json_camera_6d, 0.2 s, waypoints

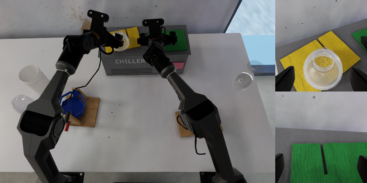R 92 -253 836, 16 -54 83, 98 0 -19, 99. L -105 -231 766, 35 -38 85, 91 35 -22, 75. Camera 852, -4 -44 -90
{"right": {"position": [0.092, -0.253, 0.836], "rotation": [-0.102, -0.840, -0.533, 0.982, 0.000, -0.187], "gripper": 0.099}, "left": {"position": [-0.105, -0.231, 0.766], "rotation": [0.219, -0.852, -0.475, 0.909, 0.355, -0.217], "gripper": 0.075}}

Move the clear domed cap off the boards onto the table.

{"right": {"position": [0.092, -0.253, 0.837], "rotation": [-0.101, -0.840, -0.534, 0.982, 0.001, -0.188], "gripper": 0.100}, "left": {"position": [-0.105, -0.231, 0.768], "rotation": [0.220, -0.853, -0.473, 0.909, 0.355, -0.218], "gripper": 0.076}}
